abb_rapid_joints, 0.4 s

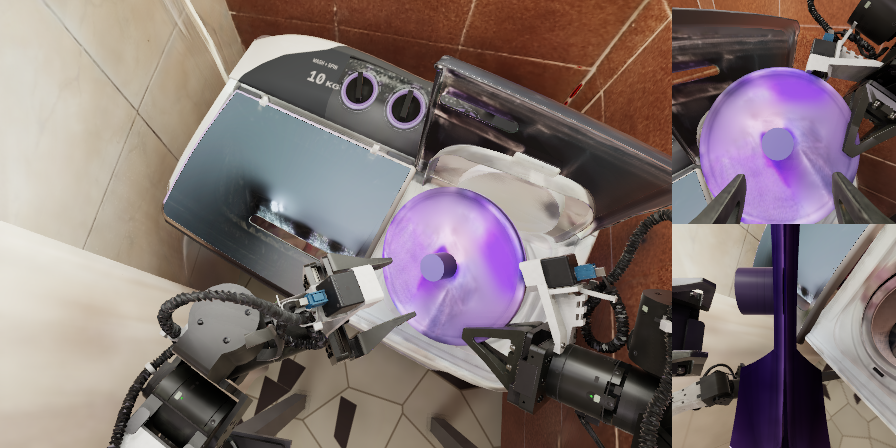R joints 2 61 51 -53 -51 3, 224 -94 616, 28 78 -56, 33 -62 -71, 4. L joints -24 57 33 11 37 7, 257 5 655, 47 -86 -18, -88 -48 1, 60. Camera 186 25 1102, 29 11 -95, 15 -99 -7
T_ROB_R: MoveAbsJ [1.6,60.7,51.4,-52.6,-50.7,3.3], vmax, fine, tool0;
T_ROB_R: g_MoveTo 3.6;
T_ROB_L: MoveAbsJ [-23.9,56.7,32.8,10.8,36.6,6.9], vmax, fine, tool0;
T_ROB_L: g_MoveTo 59.7;

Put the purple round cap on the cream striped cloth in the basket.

T_ROB_R: g_MoveTo 0.0;
T_ROB_L: MoveAbsJ [-28.5,66.6,35.3,20.3,31.3,4.1], vmax, fine, tool0;
T_ROB_L: g_MoveTo 58.2;
